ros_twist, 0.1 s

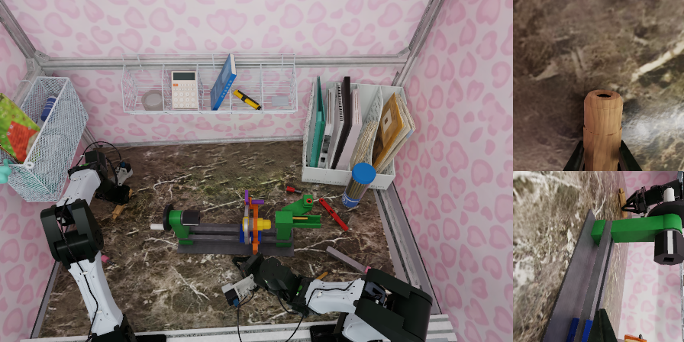R 208 0 96, 57 72 -39, 38 19 90, 0. L 481 413 15, 19 -6 -98, -29 -96 0, 26. Camera -88 -45 979, 57 -3 -82, -5 -100 0

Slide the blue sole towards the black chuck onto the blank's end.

right_twist: {linear: {x: 0.000, y: 0.000, z: 0.000}, angular: {x: 0.00, y: 0.00, z: 0.00}}
right_gripper: {position: 0.000}
left_twist: {linear: {x: -0.013, y: -0.034, z: 0.087}, angular: {x: 0.02, y: -0.01, z: -0.08}}
left_gripper: {position: 0.000}
